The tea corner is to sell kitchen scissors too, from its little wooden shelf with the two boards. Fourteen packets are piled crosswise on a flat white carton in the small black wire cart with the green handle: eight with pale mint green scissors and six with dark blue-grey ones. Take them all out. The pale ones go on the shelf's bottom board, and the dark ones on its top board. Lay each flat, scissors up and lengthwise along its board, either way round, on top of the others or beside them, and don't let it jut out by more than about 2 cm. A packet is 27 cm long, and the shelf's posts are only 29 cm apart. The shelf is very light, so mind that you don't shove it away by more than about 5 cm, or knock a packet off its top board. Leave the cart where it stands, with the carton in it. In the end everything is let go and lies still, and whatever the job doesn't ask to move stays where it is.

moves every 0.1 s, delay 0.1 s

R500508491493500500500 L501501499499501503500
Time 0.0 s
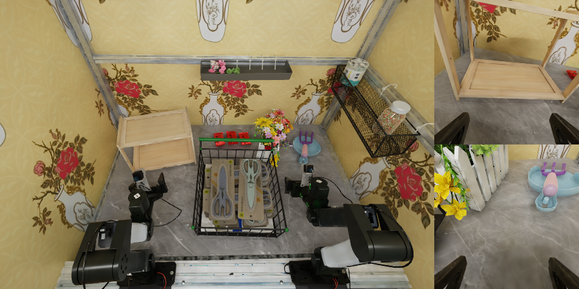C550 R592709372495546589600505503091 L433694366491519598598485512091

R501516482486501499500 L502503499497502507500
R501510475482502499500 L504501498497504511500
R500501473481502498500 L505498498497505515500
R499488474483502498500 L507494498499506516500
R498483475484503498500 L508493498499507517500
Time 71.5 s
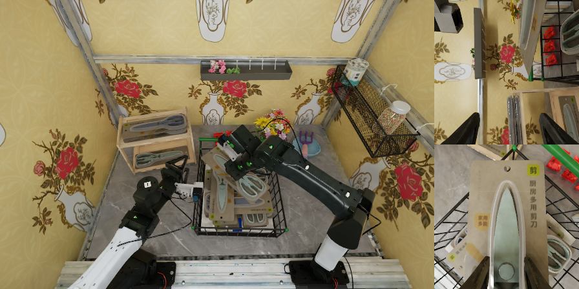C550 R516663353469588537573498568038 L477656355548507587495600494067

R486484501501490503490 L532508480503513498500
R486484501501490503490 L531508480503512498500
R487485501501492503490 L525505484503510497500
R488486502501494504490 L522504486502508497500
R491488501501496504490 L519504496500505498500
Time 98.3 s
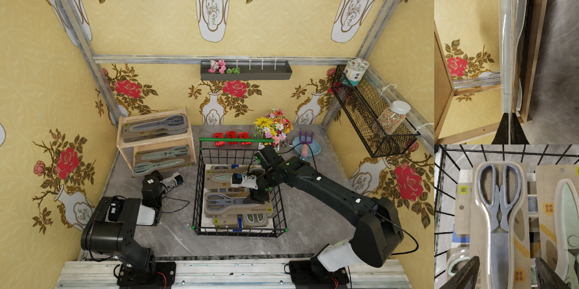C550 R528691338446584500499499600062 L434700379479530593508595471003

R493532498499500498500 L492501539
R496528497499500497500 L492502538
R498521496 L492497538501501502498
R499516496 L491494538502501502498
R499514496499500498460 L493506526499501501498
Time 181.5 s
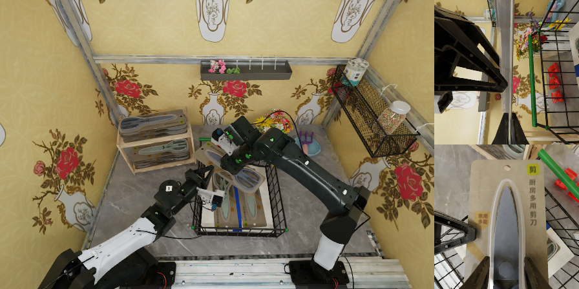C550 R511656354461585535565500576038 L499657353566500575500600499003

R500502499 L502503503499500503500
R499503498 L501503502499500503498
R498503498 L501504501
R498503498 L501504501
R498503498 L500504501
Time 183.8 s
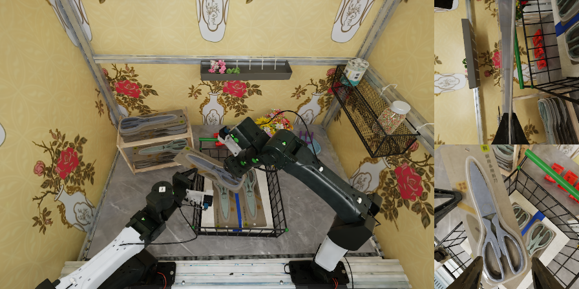C550 R516650348465584542576499564057 L482663352542519589483598488003

R524499503504522505505 L459489499499483500498
R525502503505523506500 L458479499501482498498
R525505503506525506500 L458474499501482497498
R523504503505522506500 L464476499502484497498
R523509503505522506500 L464473502502483495498
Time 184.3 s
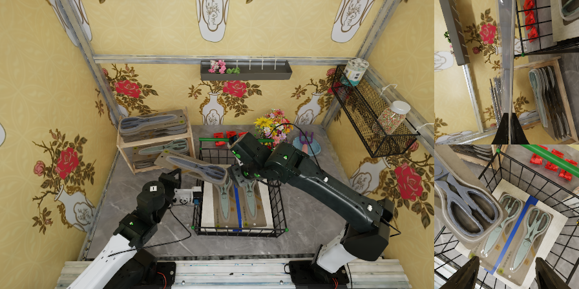C550 R522657344476585547588499547062 L466660352520525595481596479003

R524515503504523506500 L464470504502483493498
R522514502504520505500 L468471505503485492498
R521515502504519504500 L468468508504485491498
R520518503504519504500 L469472511502485491498
R522523502504518503500 L469472514501484491498
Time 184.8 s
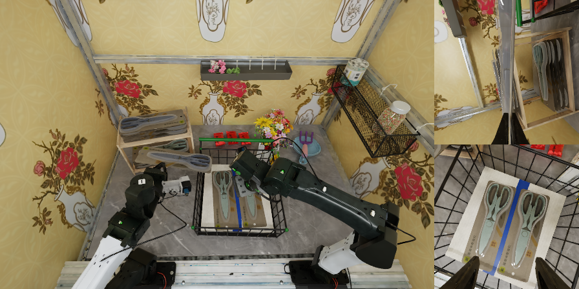C550 R527668340485586550595499531062 L453653354502527596486595474003

R521523502504517503500 L471471515502485490498
R519518504504516504500 L475472513504487490498
R517514505504515504500 L477475512504488490498
R516511506505513504500 L481476510505489491498
R515511505505512503500 L483475510506490491498
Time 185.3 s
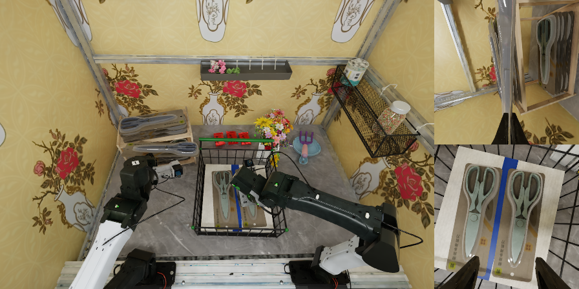C550 R533682337493587549598498518062 L443647361487533594494594466003

R515510505504510503500 L484475509506491492498
R514507506504510503500 L485477508506492492498
R512501508505508503500 L489479506507494493498
R511500508505508502500 L492481505507494493498
R512499508505507502500 L493481505507495494498
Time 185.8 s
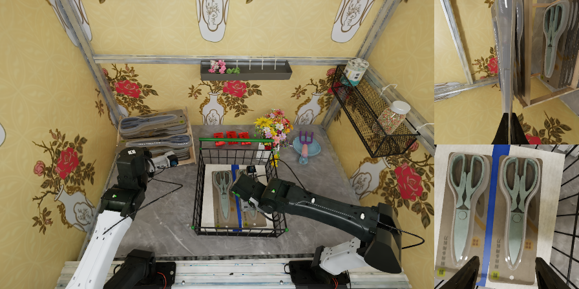C550 R534687336495587549599498513062 L439645363481534592499594465003

R512500507504507501500 L493480505507495494498
R513501507504507501500 L492480504508495494498
R513501507504507501500 L492480503508495494498
R513501507504506501500 L493481503508495494498
R512499507504506501500 L495482503508496494498
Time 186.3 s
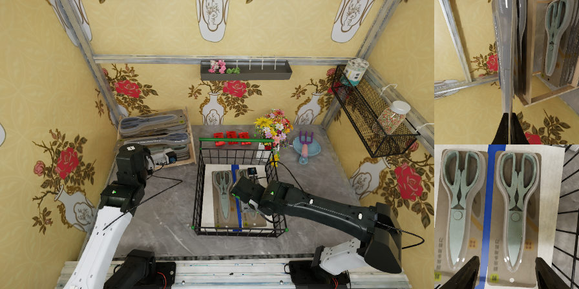C550 R535690335497588548599498510062 L437644365479535591500593464003

R511498507505506501500 L496483502508497494498
R511496508505506502500 L496483501508497494498
R511496508504506501500 L497483501509497495498
R511494508504505501500 L498483501509498495498
R510493508504505501500 L498483501509498496498
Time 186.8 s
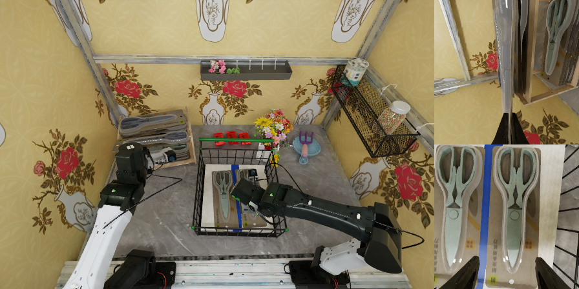C550 R535691335497588548600498509062 L436643365478535591503594465003

R510493509505505501500 L498484501508498497498
R510493509505505501500 L499487500506499498498
R510494507504504501500 L499491500504499499498
R508496505502503500500 L500496500
R505498504
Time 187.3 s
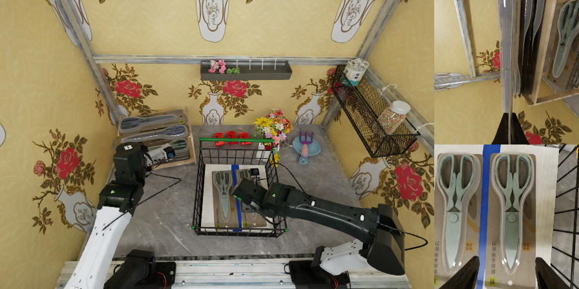C550 R537689337497586551600499506062 L436640365478529593506596471003

R503500502
R501501501
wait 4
R494504505501499502500 L500498507501502500498
R489506511502497504500 L501494514502503500498
R489518519502497504500 L498495528502503500498
R491529525502497503500 L495498540
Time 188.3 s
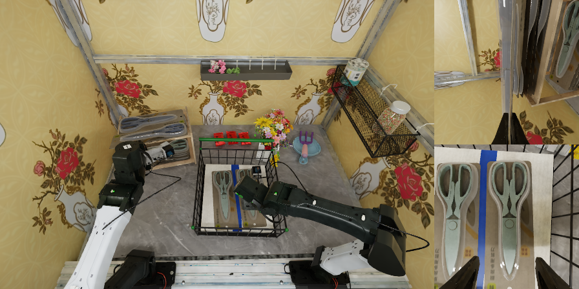C550 R537691341497584554600501504062 L435638369477528593507596473003

R491526519500497502500 L496501534
R491526515500497502500 L496503535
R491525513500497503500 L496500537501503501498
R494524509499497502500 L496497533502502501498
R494524507498497502500 L495501536
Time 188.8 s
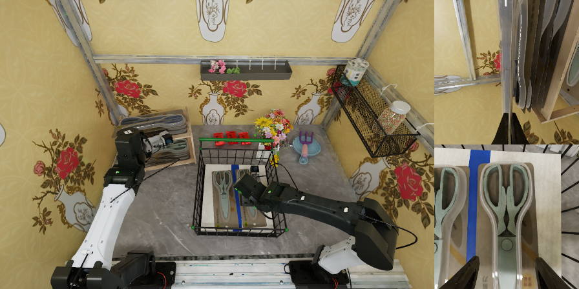C550 R538701347499584554600499503062 L432640382477529593507596472003

R492522505499497502500 L494503537
R492518504499497503500 L494501533
R495519501498497501500 L493502534
R497519499497497500500 L494502534501502501498
R497515498497497500500 L495509528499502501498
